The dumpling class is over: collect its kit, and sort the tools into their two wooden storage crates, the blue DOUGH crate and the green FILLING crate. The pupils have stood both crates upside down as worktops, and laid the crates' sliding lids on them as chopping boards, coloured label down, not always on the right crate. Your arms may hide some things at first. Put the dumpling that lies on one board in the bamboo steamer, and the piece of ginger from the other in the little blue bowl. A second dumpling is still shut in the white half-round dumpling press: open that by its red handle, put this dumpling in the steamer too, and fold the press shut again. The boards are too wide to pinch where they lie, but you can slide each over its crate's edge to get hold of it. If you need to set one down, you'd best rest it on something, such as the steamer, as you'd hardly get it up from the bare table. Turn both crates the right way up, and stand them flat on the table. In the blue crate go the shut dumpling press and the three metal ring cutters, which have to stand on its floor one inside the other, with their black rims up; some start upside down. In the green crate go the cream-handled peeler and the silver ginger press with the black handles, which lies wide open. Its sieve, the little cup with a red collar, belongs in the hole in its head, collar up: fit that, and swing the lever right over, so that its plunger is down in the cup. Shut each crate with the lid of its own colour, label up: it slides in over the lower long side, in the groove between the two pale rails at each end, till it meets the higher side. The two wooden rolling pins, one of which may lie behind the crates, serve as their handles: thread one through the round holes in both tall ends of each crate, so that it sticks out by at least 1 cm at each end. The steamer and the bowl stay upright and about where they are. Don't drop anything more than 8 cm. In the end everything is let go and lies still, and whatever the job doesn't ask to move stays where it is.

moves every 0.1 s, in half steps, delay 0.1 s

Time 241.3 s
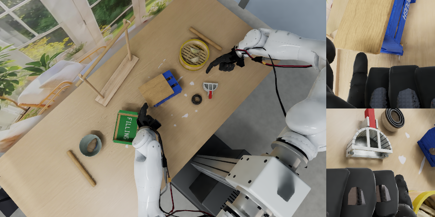C579 R572755347424501435510401487086e651665327 L483744302505499600499600501028e493708177

L496508496
L498504498
hold
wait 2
L512492495504500498500
L527482490508498497500
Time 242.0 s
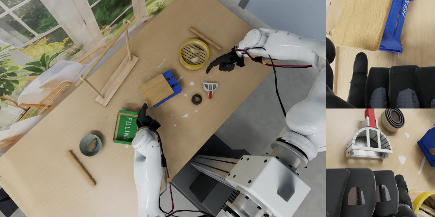C579 R572755347424501435510401487086e651665327 L483745301504500600500600500028e494708175

L529486480512498501500
L524496473516498505500
L514514469514498507500
L514524469512500507500
L503532486500502502500
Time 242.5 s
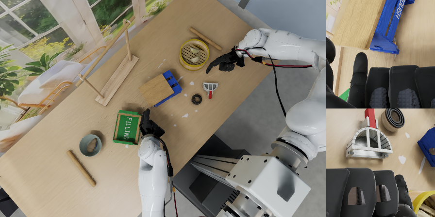C579 R572755347424501435510401487086e651665327 L486746294501488599495599512028e496708169

L498538502490504497500
L485534519486504497500
L484536525482504495500
L488520535488502497500
L493508542
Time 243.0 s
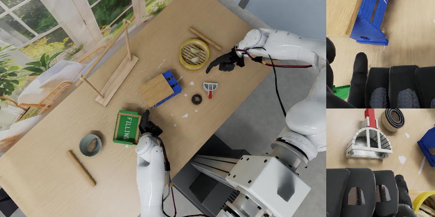C579 R572755347424501435510401487086e651665327 L484755298505500600499600500028e496709174

L501502540
L502502534
L500500528
L499498518
L499498514
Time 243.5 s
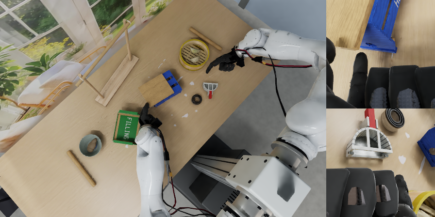C579 R572755347424501435510401487086e651665327 L484755305505500600499600500028e496710182

L501500514
L503498518
L501498518
L501498516
L501500514
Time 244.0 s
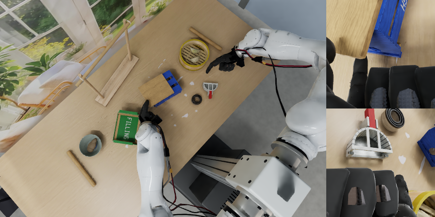C579 R572755347424501435510401487086e651665327 L484755309505500600499600500028e496710185

L501500510500502500473
L500498504500502500473
hold
hold
hold
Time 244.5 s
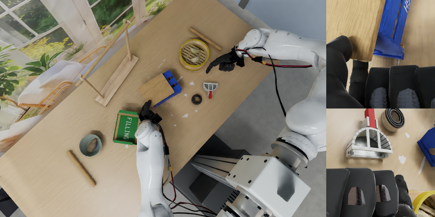C579 R572755347424501435510401487086e651665327 L484755310505500600499600500005e496710185

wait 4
L506476496502500506499
L512452493503500510499
L527432486511504521499
L535430478516508527499
L531456480511506519499
L531460482511506521499
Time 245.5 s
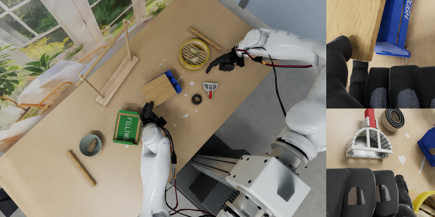C579 R572755347424501435510401487086e651665327 L488744305508495600483598506005e495709178

L531450478514508529499
L534456476514514531499
L527468480514518531499
R498500498498500500500 L521480483514520529499
R494500494 L519484485512520529499
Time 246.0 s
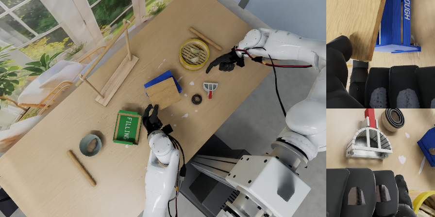C579 R572755347424501435510401487086e651665327 L493736300522488597457588521005e493705170

R493500492496502500500 L513488487512520531499
R493498492 L513488489512522531499
R493500492496502498500 L511496489510522529499
R493500492 L505498488510520529499
R493498492498502500500 L501502486510518531499
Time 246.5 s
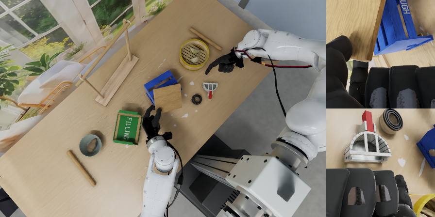C579 R570755346423500437508401490086e651666327 L495734297544487589440570539005e489700165

R491498491496502500500 L503504486510518531499
R495498492 L505504486508518531499
R493498492496502500500 L505504486508518533499
R493498492496502500495 L507502486510518533499e499494490
R493500492498502498495 L507506486508516533499e501496490
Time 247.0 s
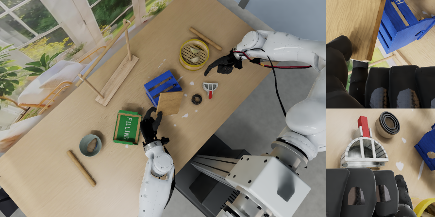C579 R569754344421498438508401492085e651666327 L497734294561495579431546556005e486696162

R493500492 L507506484508514533499
R493498490496500500500 L509504483508514533499
R495498492 L509504483508514533499
R493498492496502500500 L509504485510514533499
R476494472488508495489 L507504486508512529499
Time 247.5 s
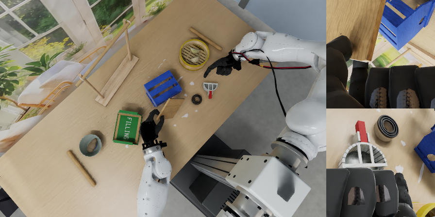C579 R567754342421498439507400494082e651666327 L500735290570510570429519568005e486694160

R459492453480512493489 L505504486506510524499
R454490443480510495500 L505500488507510522499
R454490443480510495491 L507500490507510522499
R454490441478512493490 L507500490506508524499
R454490443478510495500 L505502488507508522499
